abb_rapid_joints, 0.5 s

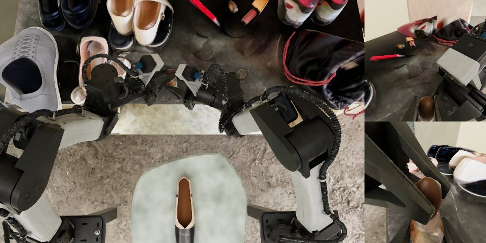R joints 30 135 55 69 -35 -6, 404 29 534, 42 89 -15, 90 -43 1, 37. L joints -23 116 47 54 37 9, 404 29 590, 48 -85 -21, -87 -49 0, 20. Camera 110 4 1251, 24 -1 -97, -2 -100 1
T_ROB_R: MoveAbsJ [29.5,135.2,55.5,69.4,-34.6,-6.1], vmax, fine, tool0;
T_ROB_R: g_MoveTo 37.3;
T_ROB_L: MoveAbsJ [-22.9,116.4,47.0,54.5,36.9,8.9], vmax, fine, tool0;
T_ROB_L: g_MoveTo 20.4;

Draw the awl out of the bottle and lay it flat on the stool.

T_ROB_R: MoveAbsJ [29.6,135.2,55.5,69.6,-34.8,-6.0], vmax, fine, tool0;
T_ROB_R: g_MoveTo 29.6;
T_ROB_L: MoveAbsJ [-22.9,106.2,49.7,41.3,36.7,9.0], vmax, fine, tool0;
T_ROB_L: g_MoveTo 9.6;
